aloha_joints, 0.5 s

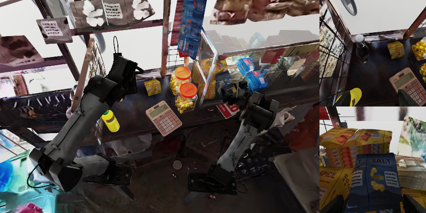R joints -28 134 57 67 -54 -9, 493 -339 62, 89 44 -11, 45 -89 0, 81. L joints -24 68 78 -62 -24 -27, 296 172 297, 68 15 -72, 20 -98 -1, 64. Camera -168 -7 919, 51 3 -86, 8 -100 1
[-0.423, 1.191, 1.360, -1.075, -0.425, -0.470, 0.70, -0.490, 2.343, 0.994, 1.161, -0.945, -0.156, 0.87]

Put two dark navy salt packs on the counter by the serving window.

[-0.423, 1.191, 1.360, -1.075, -0.425, -0.470, 0.70, -0.460, 2.354, 1.029, 1.138, -0.900, -0.140, 0.86]
